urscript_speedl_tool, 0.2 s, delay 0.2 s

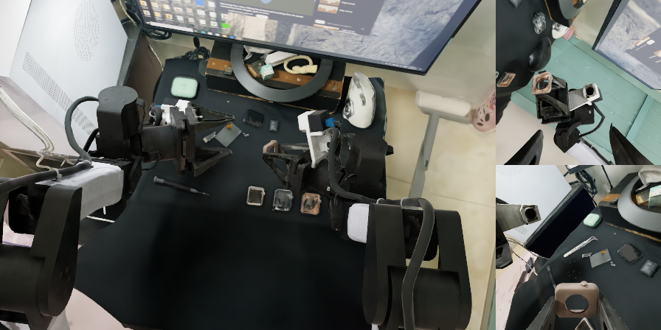R 51 831 267, -78 35 52, 62 56 55, 38. L -39 757 275, 95 24 22, 8 -82 56, 64. Camera 949, 0 96 28, 100 0 0

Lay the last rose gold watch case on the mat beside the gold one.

speedl(in_tool([0.000, -0.013, -0.016, 0.17, 0.14, 0.10]), a=5) # right
rq_move(164) # right
speedl(in_tool([0.008, -0.015, 0.033, -0.03, -0.12, -0.12]), a=5) # left
rq_move(77) # left
